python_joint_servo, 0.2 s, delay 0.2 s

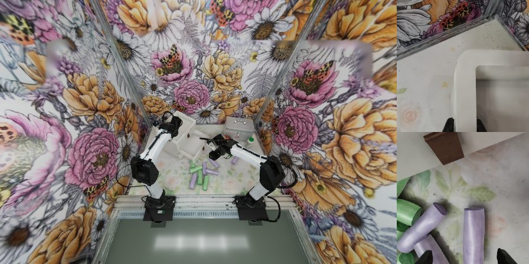R joints 35 95 70 -43 -9 -3, 298 -66 121, 23 33 -92, 65 -75 -11, 60. L joints -17 98 97 -69 -44 -71, 388 308 261, 44 59 -68, 86 -51 11, 17. Camera -128 55 901, 65 -1 -76, -1 -100 1
right.servo_j([0.609, 1.653, 1.220, -0.749, -0.149, -0.053])
right.gripper.move(0.060)
left.servo_j([-0.297, 1.707, 1.685, -1.205, -0.767, -1.237])
left.gripper.move(0.017)

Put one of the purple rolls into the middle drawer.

right.servo_j([0.634, 1.735, 1.242, -0.922, -0.028, -0.074])
right.gripper.move(0.061)
left.servo_j([-0.297, 1.707, 1.686, -1.205, -0.768, -1.237])
left.gripper.move(0.003)
